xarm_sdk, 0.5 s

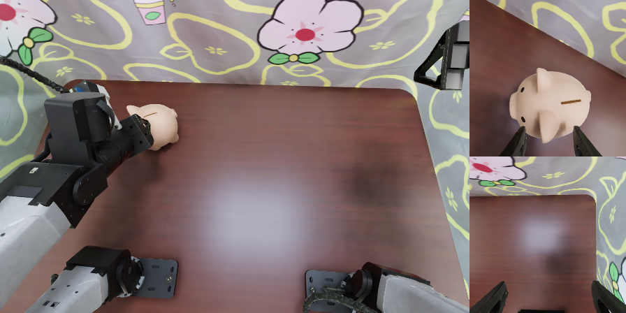R 281 -263 308, 45 3 -89, 1 -100 -3, 84. L 286 236 114, 71 8 -70, 37 -89 28, 48. Camera 52 -3 560, 38 5 -92, 7 -100 -3
right.set_servo_cartesian([280.8, -262.9, 307.7, -177.9, -26.9, -0.3])
right.set_gripper_position(768)
left.set_servo_cartesian([285.9, 236.2, 114.2, 158.2, -41.0, 37.5])
left.set_gripper_position(437)

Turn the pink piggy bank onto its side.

right.set_servo_cartesian([280.9, -262.9, 308.0, -177.9, -26.9, -0.3])
right.set_gripper_position(759)
left.set_servo_cartesian([290.0, 236.4, 110.7, 157.4, -41.3, 38.6])
left.set_gripper_position(259)
